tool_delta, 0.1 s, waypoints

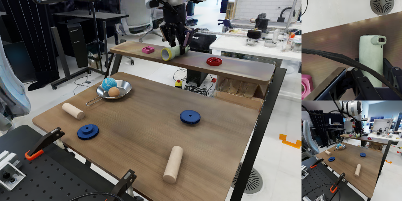R 93 252 723, 14 98 14, 69 0 -72, 36. Camera 401, -2 55 84, 100 4 0

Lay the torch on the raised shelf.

R499499501500500499527
